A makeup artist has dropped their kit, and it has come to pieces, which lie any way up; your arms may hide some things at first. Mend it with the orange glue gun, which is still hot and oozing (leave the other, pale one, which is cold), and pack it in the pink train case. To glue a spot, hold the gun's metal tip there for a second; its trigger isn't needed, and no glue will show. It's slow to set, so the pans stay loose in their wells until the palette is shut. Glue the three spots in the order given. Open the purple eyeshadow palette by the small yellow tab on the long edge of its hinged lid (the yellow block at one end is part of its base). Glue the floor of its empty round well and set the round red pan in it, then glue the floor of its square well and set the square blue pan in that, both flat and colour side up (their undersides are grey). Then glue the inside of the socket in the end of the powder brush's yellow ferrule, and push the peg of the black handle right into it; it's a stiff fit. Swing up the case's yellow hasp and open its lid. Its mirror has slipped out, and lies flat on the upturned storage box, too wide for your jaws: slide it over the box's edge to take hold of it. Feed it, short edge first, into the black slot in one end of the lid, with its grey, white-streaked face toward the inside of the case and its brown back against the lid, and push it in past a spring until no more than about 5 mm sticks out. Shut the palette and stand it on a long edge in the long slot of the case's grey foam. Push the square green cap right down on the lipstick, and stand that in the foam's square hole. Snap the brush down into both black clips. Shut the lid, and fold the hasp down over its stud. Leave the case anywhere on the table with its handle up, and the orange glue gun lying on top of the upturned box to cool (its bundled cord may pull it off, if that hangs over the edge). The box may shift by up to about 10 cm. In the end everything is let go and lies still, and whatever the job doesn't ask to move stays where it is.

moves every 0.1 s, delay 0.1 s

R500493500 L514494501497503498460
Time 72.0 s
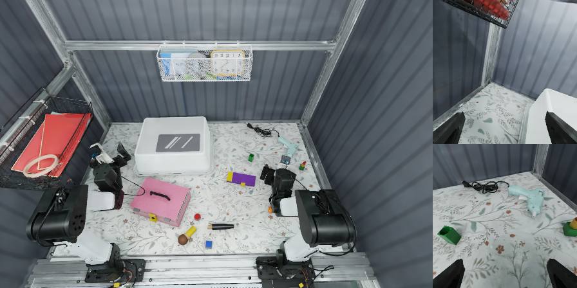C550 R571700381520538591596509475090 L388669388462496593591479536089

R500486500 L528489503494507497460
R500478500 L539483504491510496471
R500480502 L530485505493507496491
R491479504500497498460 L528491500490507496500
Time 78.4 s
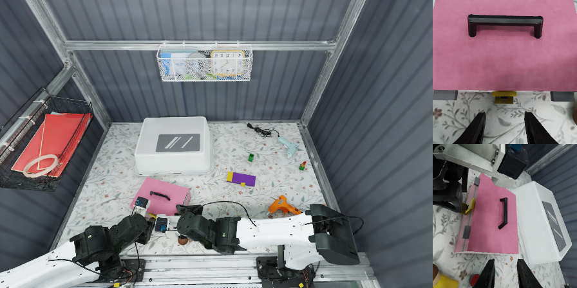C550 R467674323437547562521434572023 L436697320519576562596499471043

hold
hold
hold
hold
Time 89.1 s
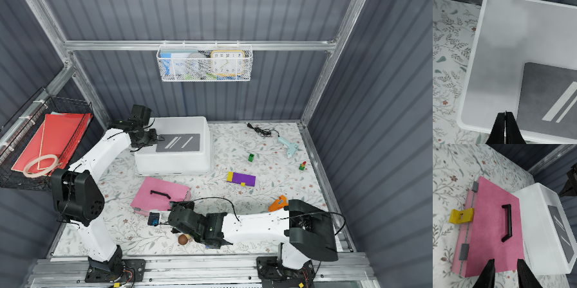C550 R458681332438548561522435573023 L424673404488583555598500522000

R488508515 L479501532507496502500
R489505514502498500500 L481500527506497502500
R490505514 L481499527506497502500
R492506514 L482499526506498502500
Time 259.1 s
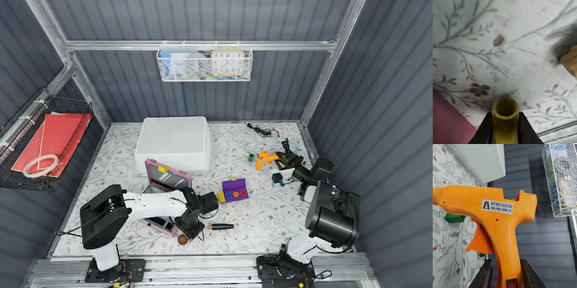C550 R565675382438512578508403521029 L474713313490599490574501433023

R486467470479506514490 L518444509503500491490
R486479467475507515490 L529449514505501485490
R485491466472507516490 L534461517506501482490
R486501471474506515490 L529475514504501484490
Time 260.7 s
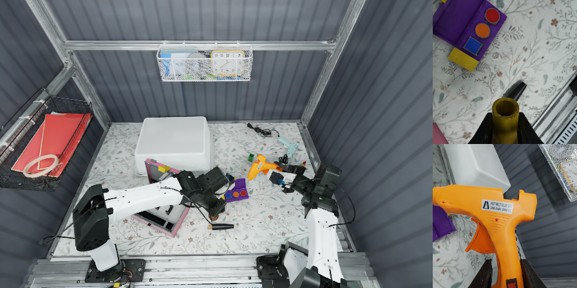C550 R555662360443528577536424555029 L508689330542590512565479427023

R500498500 L541469524511504476490
R500498500 L538475523510504477490
L536480523510504478490
L529486519508504482490
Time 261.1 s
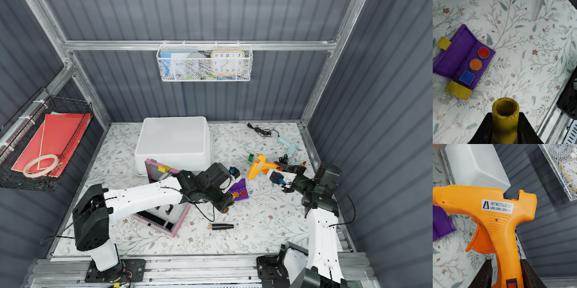C550 R555662360443528577536424554029 L516684335557581518560475424023

L526488517508504483490
L523487515508504484490
L521487514508503485490
L521486514508503485490
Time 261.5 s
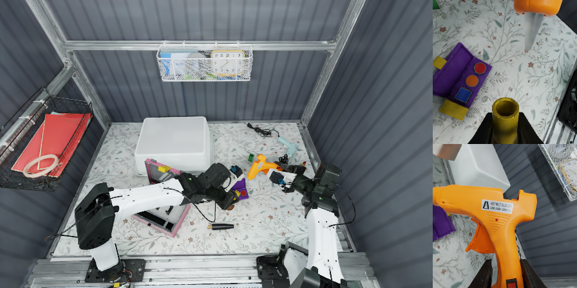C550 R555662360443528577536424554029 L520685338564574520556473422023

L520486514507503485490
L519486513507503486490
L517486513507503487490
L515485511506503489490
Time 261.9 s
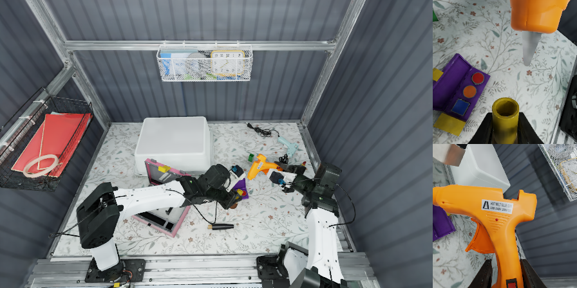C550 R555661360443528577536424554029 L523686339569569522554473420023

L512485509505503490490
L510485508504503492490
L508486507504502492490
L508487507503502493490
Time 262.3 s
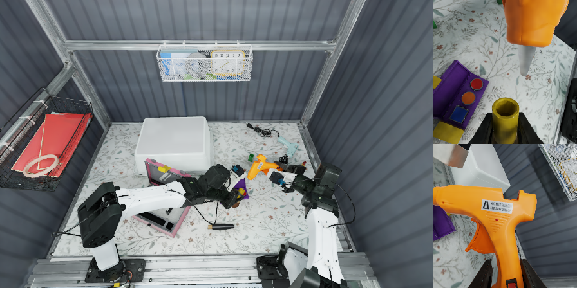C550 R555661360443528577536424554029 L524685340571567523552472419023

L507487507503502493490
L507488506503502494490
L505490503502502496490
L504493501501501498490
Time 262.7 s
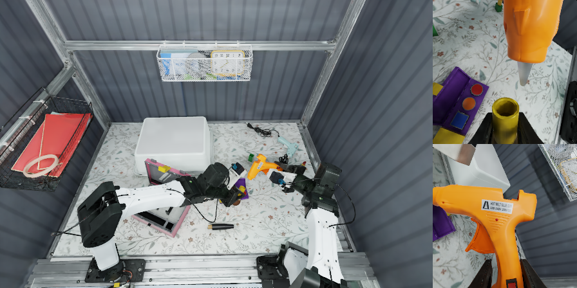C550 R555661360443528577536424554029 L526683342574563523550472418023

L502496500
L501497501
L501497501
L501497501
L501497501
L501497501
L501498501
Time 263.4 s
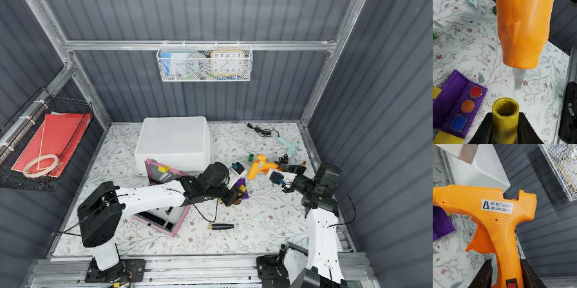C550 R555661360443528577536424554029 L526682342575562523549471418023

hold
hold
L499502499
L499502499
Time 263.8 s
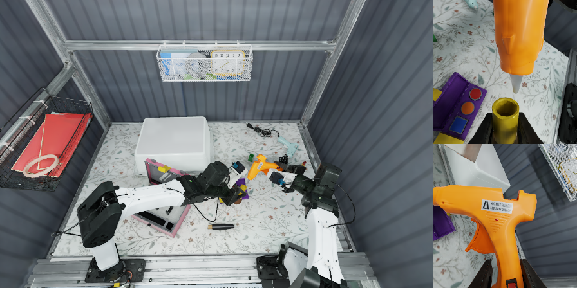C550 R555661360443528577536424554029 L526682342575562523549471418023

L499502499
L499502499
hold
R498503501
R497506502
R496508502
R496512500
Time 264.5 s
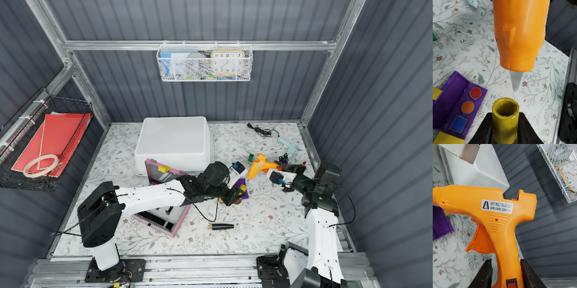C550 R554660360442526577534422552029 L526682342575562523549471418023

R497516498497501501490
R497517497496502502490
R497516496496502501490
R498515497496502501490
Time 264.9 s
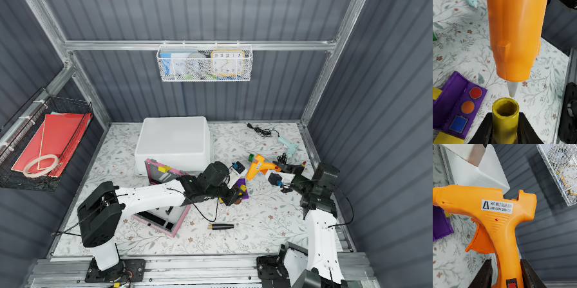C550 R553662360441526577534422552029 L526682342575562523549471418023

R499515498496502501490
R500515499496503502490
R501515499496503502490
R501513499496503502490
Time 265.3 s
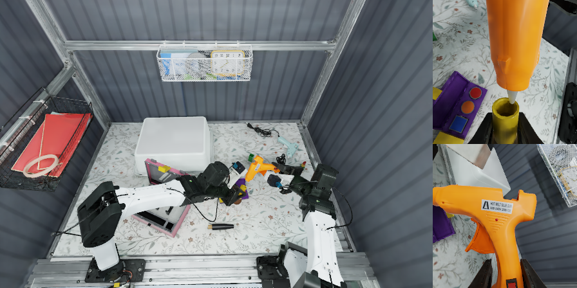C550 R553662359441525577534421552029 L526682342575562523549471418023

R501512500496503501490
R501512500495503501490
R501510500496502501490
R501507500497501501490
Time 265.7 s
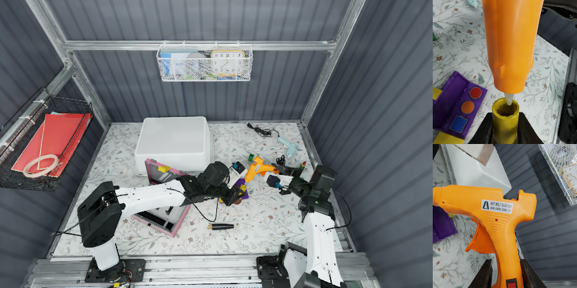C550 R553664359442527577535422553029 L526682342575562523549471418023

R501505499
R501503500
R500502500
R500502500
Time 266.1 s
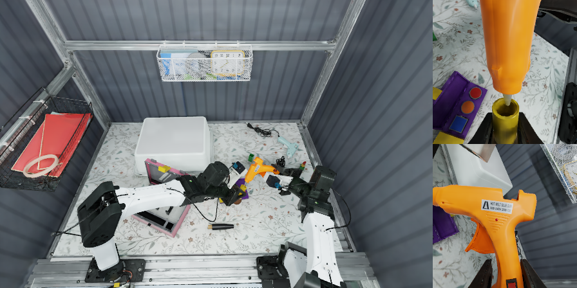C550 R553665359442527577535423553029 L526682342575562523549471418023

hold
hold
hold
hold
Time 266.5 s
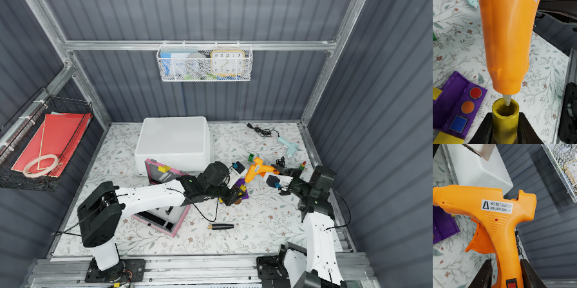C550 R553665359442528577536424554029 L526682342575562523549471418023

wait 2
R499501499
R498502498
R497504496
R497505496
R497503496
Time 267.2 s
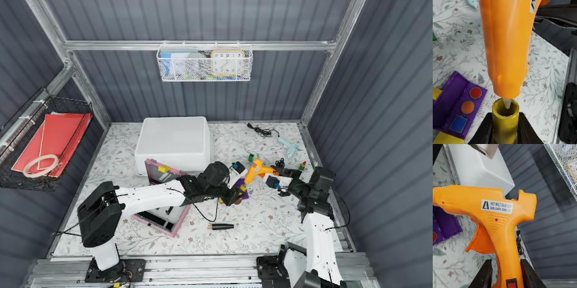C550 R552667358442528576536425555029 L526682342575562523549471418023

R497502497
R497501497
R496500498
R497499498
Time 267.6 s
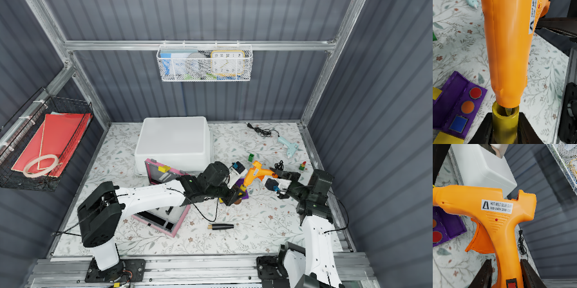C550 R552669357442529576536425556029 L526682342575562523549471418023

R497499499
R498499499
R498499500
R499498500
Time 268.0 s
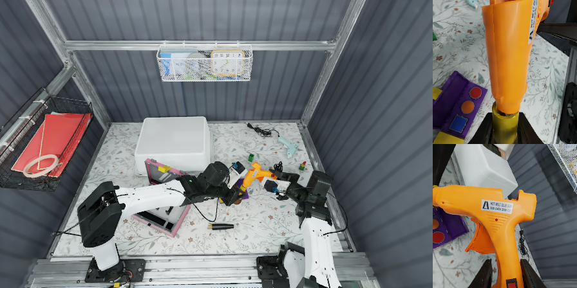C550 R551670356442529576536425555029 L526682342575563523549471418023

R499498500
R499498500
R499498500
R499498500
hold
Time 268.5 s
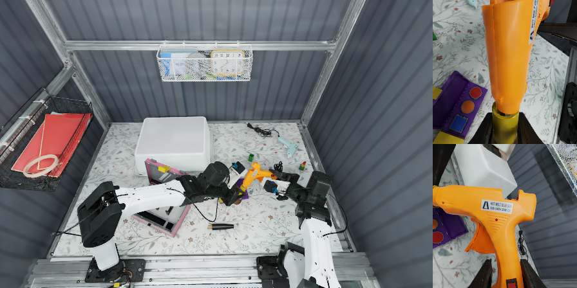C550 R551669356442528577536424554029 L526682342575563523549471418023

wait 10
R502497503
R504493505
R506489508
R509482511
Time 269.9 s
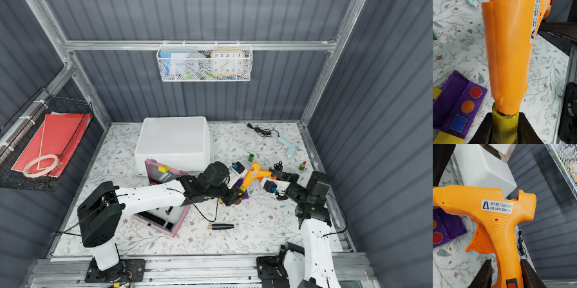C550 R551669357442528577536424554029 L526682342575563523549471418023

R509473519499500501490
R510466526498500502490
R509466528497500502490
R500472530492501505490 L487493499501498499490
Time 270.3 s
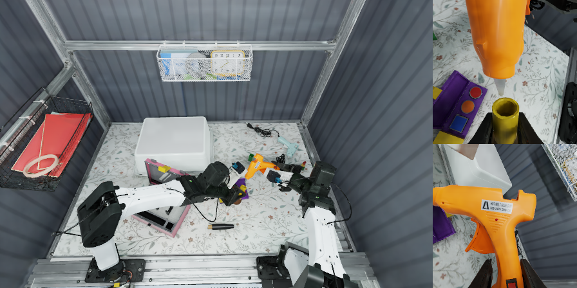C550 R554661365442529577537426556029 L526682342575563523549471418023

R491479531488501507490 L474486498501496499490
R485483535485502508490 L462477496500495499490
R492490526487503507490 L471469501502495497490
R491492527487505506490 L469468501502495497490
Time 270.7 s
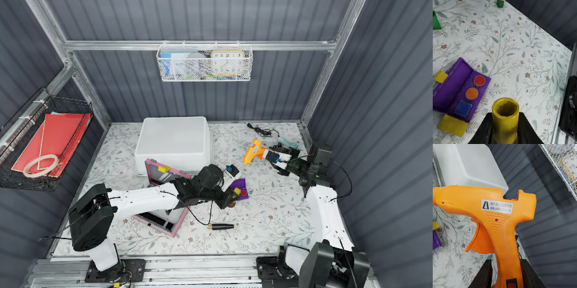C550 R550656375439533572540434564029 L518680340574563525552471419023

R487493529487505506490 L464478497501494499490
R480490536486504507490 L455486493499493502490
R487491529489505505490 L464488495499494502490
R486493527489506505490 L464486495500494501490
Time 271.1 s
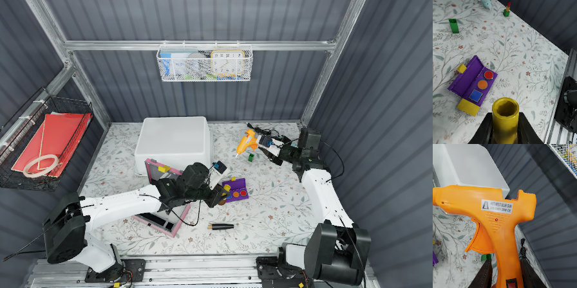C550 R544654384439538569545445571029 L508675339573562530556471422023

R482495527488506505490 L461490494500494501490
R475495533487505506490 L453494491499493502490
R482496527490505504490 L463492494499494501490
R482498525490506504490 L464493492500494500490
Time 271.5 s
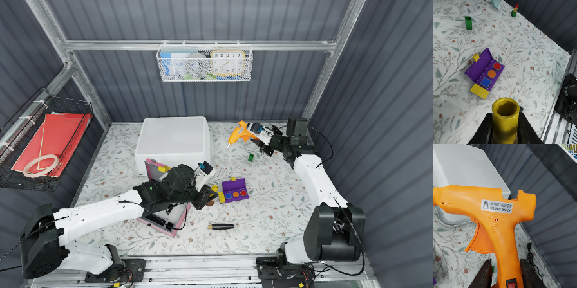C550 R536654393439544566550457575029 L496671336572561534560472425023

R478498525490506504490 L462499490499494501490
R471497530490506504490 L454504487499493502490
R478498524492505503490 L464500491499494501490
R479501522492506503490 L465501491499494501490
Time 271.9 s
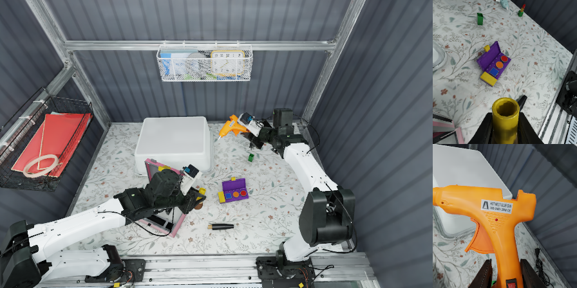C550 R527654399439547564553464577029 L486672333570561538564471428023

R476502521492507503490 L463505489499493501490
R467501525491506504490 L455510486498492502490
R474501520493505503490 L465507489499493502490
R475502519493506503490 L465504489499493502490
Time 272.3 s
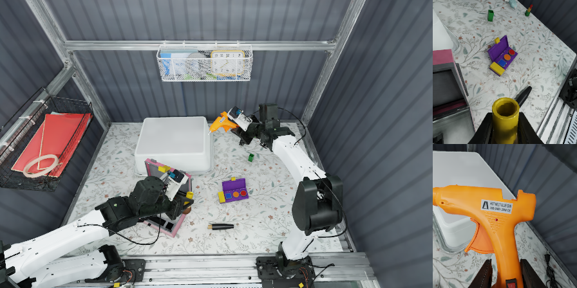C550 R517656405439551561556473578029 L475673330568560543568471432023

R474504518493507502490 L463505487498493502490
R466503521493507503490 L455508484498491503490
R472503516495505502490 L464506487498493503490
R473505514494505502490 L478507491498496503490
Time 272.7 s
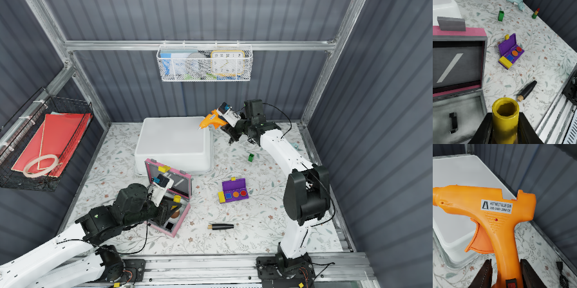C550 R505659409440554560560481578029 L464672325566558548572471437023

R472505513494506502490 L489508496497498504490
R465504516494507502490 L493509498497498504490
R471504511496505502490 L494506499498498503490
R471505509495506502490 L495503499
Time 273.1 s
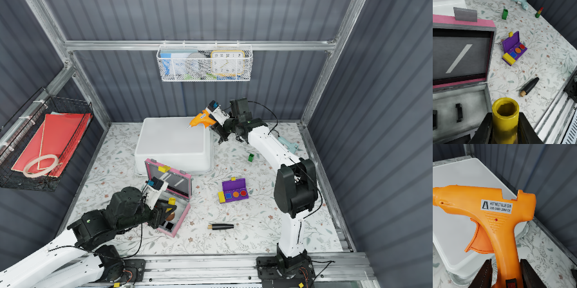C550 R495661411441556558562486577029 L463673325564560548573471438023

R471505510495507502490 L496503499
R463503513495507502490 L496502499
R470503510496505502490 L498500499
R469505505496505501490
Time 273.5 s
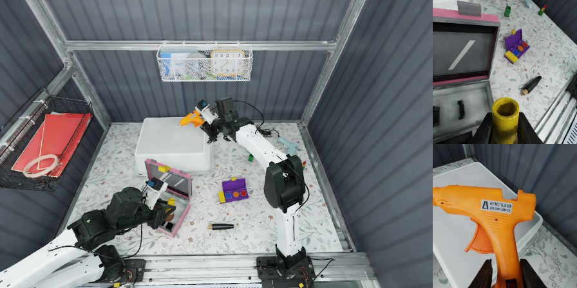C550 R484662413442558558566491575029 L462674325563562548574472439023

R470505504495506501490
R466503506496507502490
R471502505496506502490 L501498500
R476505501496506501490 L501498501
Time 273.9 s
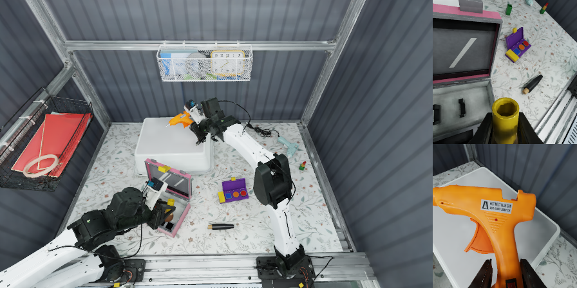C550 R473664412443559557568496573029 L461675325562562548574472439023

R482505502497506500490 L501498500
R484503503498506500490 L501498500
R485503503498504500490 L501498500
R487503503499504500490 L500498501
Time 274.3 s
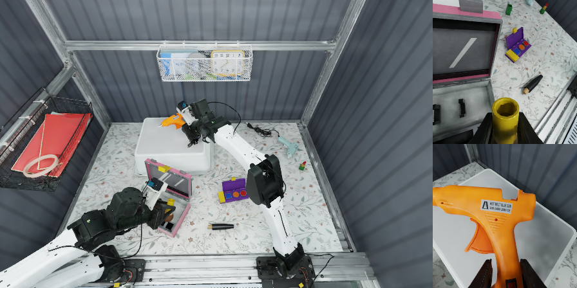C550 R466665411444561557571499571029 L461675325562562548574472439023

R490503503499503500490
R492503503500503500490
R492501504
R492501504500503500490
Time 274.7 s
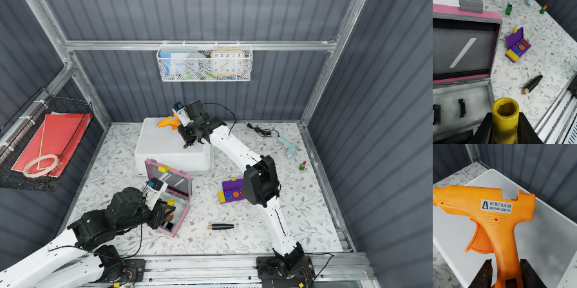C550 R463666410445562556572501570029 L461675325562562548574472439023

R491500504
R493500504
R497501504
R499501505
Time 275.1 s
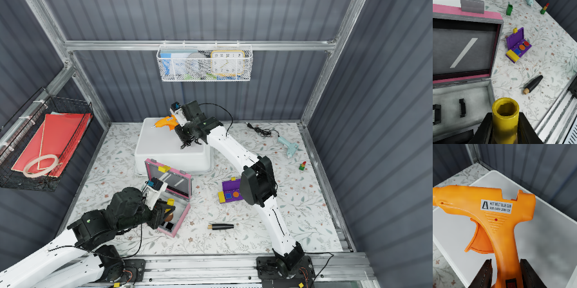C550 R461666409445562556573502569029 L461675325562562548575472440023

R500501506
R500500507
R500500507
R500500505
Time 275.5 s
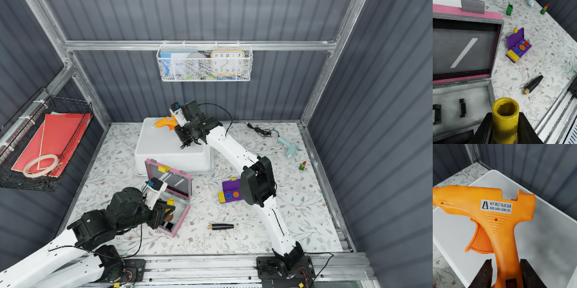C550 R460666410446562557573501568029 L461675325562562548575472440023

R501501503
R501500502
R500499502
hold
